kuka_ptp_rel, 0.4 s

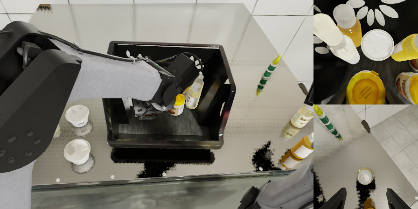R joints -52 83 56 -26 -7 -14, 253 -511 127, 47 -37 -80, -59 -80 2, 61. L joints -51 112 76 -32 -32 -55, 346 -47 64, 61 10 -79, 17 -99 0, 52. Camera -74 3 556, 63 -12 -76, -12 -99 5

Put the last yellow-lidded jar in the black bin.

R: PTP_REL {A1 -0.02, A2 0.38, A3 -0.37, A4 0.69, A5 0.15, A6 -0.19}
R: GRIP(60.3)
L: PTP_REL {A1 0.04, A2 -0.17, A3 -0.15, A4 0.16, A5 0.10, A6 0.16}
L: GRIP(11.4)
